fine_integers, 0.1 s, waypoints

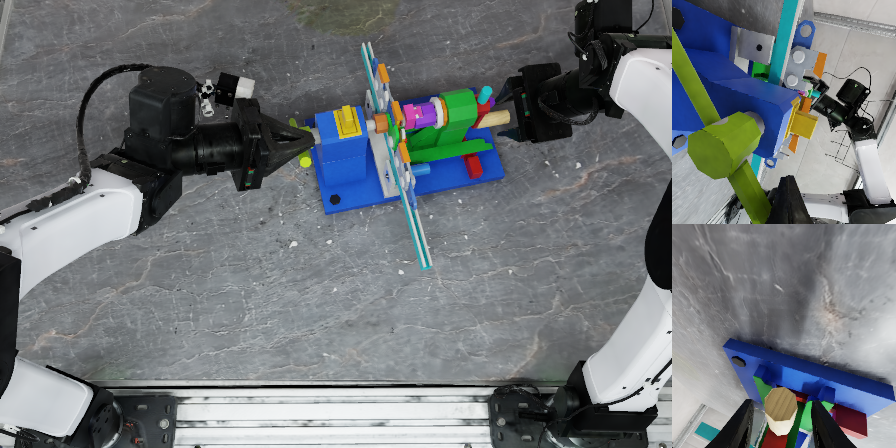R 424 -252 59, 24 41 -88, -92 -19 -34, 42. L 339 38 151, 27 -90 -34, 30 -25 92, 0. Camera 3 6 815, 32 -1 -95, -1 -100 1
42428,-25209,5874,-21108,16080,852,4220,33901,3775,15073,18518,4787,434,0

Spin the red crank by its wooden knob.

42779,-24666,5113,-21269,15931,771,3682,33914,3770,15097,18575,4771,432,0
